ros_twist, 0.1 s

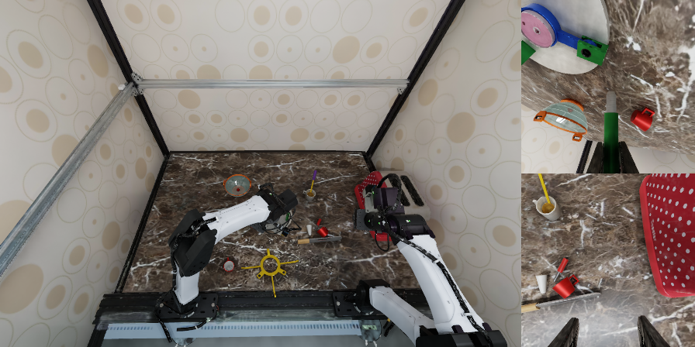R 238 -311 189, 53 -6 -85, -11 -99 0, 51. L 279 68 120, 40 26 -88, -84 50 -23, 11. Camera -120 66 885, 63 -2 -77, -2 -100 1

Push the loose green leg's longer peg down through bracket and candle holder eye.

right_twist: {linear: {x: 0.000, y: 0.000, z: 0.000}, angular: {x: 0.00, y: 0.00, z: 0.00}}
right_gripper: {position: 0.050}
left_twist: {linear: {x: 0.034, y: -0.063, z: -0.015}, angular: {x: 0.53, y: -0.07, z: -0.39}}
left_gripper: {position: 0.005}
